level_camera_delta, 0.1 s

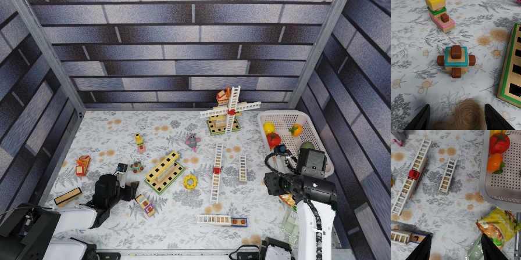R 266 669 337, -10 82 56, 98 0 17, 58. L -281 852 418, 20 59 78, 97 1 -25, 65. Camera 874, 0 77 64, 100 0 0

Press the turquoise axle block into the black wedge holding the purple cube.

R500500500500500500501 L509482533512500496499
